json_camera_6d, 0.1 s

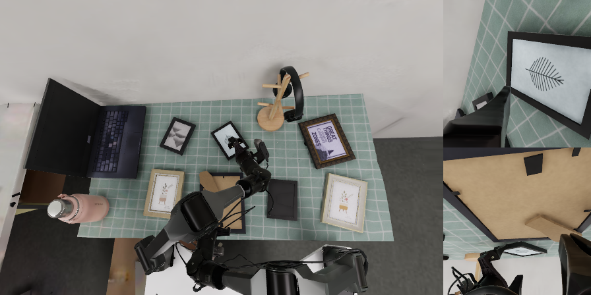R -33 249 792, 14 -45 88, -99 -7 12, 0. L 61 5 870, -29 -45 84, 41 74 54, 96. Camera 893, -9 -27 -96
{"right": {"position": [-0.033, 0.249, 0.792], "rotation": [-0.011, 0.888, 0.460, -0.990, -0.075, 0.120], "gripper": 0.000}, "left": {"position": [0.061, 0.005, 0.870], "rotation": [0.865, -0.501, 0.031, 0.408, 0.739, 0.536], "gripper": 0.096}}

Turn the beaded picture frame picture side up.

{"right": {"position": [-0.033, 0.249, 0.792], "rotation": [-0.011, 0.889, 0.458, -0.990, -0.073, 0.119], "gripper": 0.000}, "left": {"position": [0.057, 0.014, 0.862], "rotation": [0.860, -0.507, 0.053, 0.401, 0.738, 0.542], "gripper": 0.097}}
